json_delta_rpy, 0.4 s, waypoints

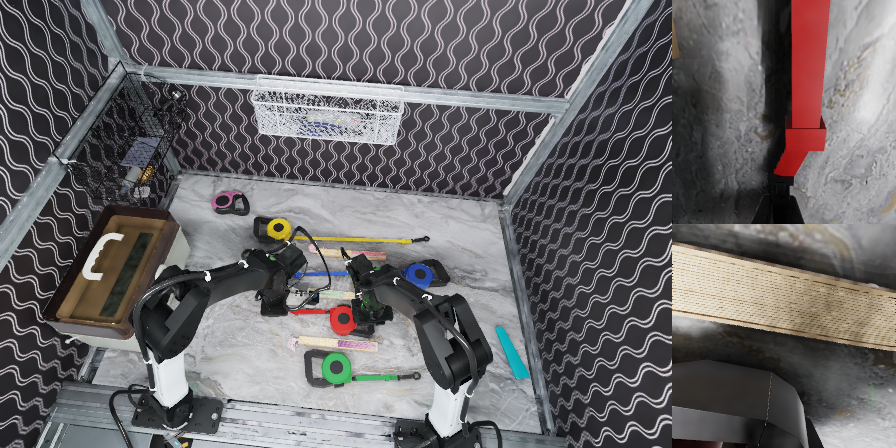R 270 -133 13, -3 -1 -100, 19 -98 0, 19. L 280 120 21, 1 -1 -100, -100 -10 -1, 9. Camera -90 -47 995, 57 3 -82, 9 -100 3

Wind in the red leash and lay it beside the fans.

{"right": {"position": {"x": 1.8, "y": 4.4, "z": -2.0}, "rotation": {"roll": 0.0, "pitch": -1.0, "yaw": 0.6}, "grip": 0.00}, "left": {"position": {"x": -3.3, "y": -0.2, "z": -9.4}, "rotation": {"roll": 0.7, "pitch": 0.5, "yaw": 0.3}, "grip": 0.00}}
